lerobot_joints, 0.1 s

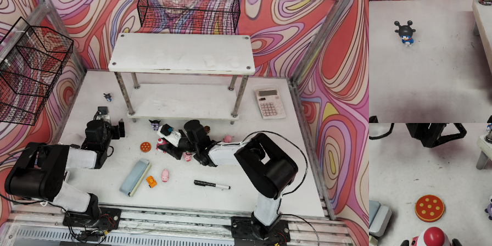R joints 45 106 47 29 -30 -15, 275 74 80, 21 88 -42, 97 -23 -1, 30. L joints -3 88 19 44 -9 0, 373 311 71, 90 13 -41, 11 -99 -6, 86. Camera -122 -44 853, 54 4 -84, 6 -100 0
{"right_j1.pos": 45.1, "right_j2.pos": 105.6, "right_j3.pos": 46.8, "right_j4.pos": 29.0, "right_j5.pos": -29.7, "right_j6.pos": -14.9, "right_grip.pos": 35, "left_j1.pos": -2.8, "left_j2.pos": 87.6, "left_j3.pos": 19.3, "left_j4.pos": 43.6, "left_j5.pos": -9.0, "left_j6.pos": 0.2, "left_grip.pos": 100}

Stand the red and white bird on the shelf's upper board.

{"right_j1.pos": 45.1, "right_j2.pos": 105.1, "right_j3.pos": 46.5, "right_j4.pos": 29.1, "right_j5.pos": -29.6, "right_j6.pos": -14.8, "right_grip.pos": 0, "left_j1.pos": -2.8, "left_j2.pos": 87.6, "left_j3.pos": 19.3, "left_j4.pos": 43.6, "left_j5.pos": -9.0, "left_j6.pos": 0.2, "left_grip.pos": 100}
